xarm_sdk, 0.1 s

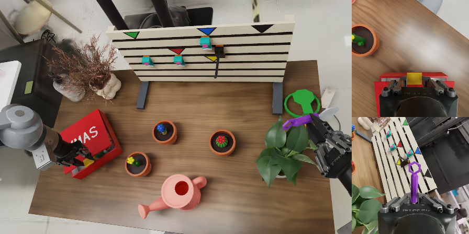R 384 -305 295, 87 41 -25, 41 -35 84, 16. L 306 338 99, -5 -3 -100, -59 81 0, 34. Camera 162 -186 857, 36 28 -89, 11 -96 -26
right.set_servo_cartesian([384.5, -304.5, 295.1, 106.8, -28.6, 107.2])
right.set_gripper_position(134)
left.set_servo_cartesian([306.5, 337.5, 99.4, 179.8, -3.3, -144.1])
left.set_gripper_position(283)

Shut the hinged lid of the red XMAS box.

right.set_servo_cartesian([384.5, -304.4, 295.2, 106.7, -28.6, 107.3])
right.set_gripper_position(0)
left.set_servo_cartesian([303.5, 336.0, 87.5, 179.5, -3.8, -144.0])
left.set_gripper_position(0)
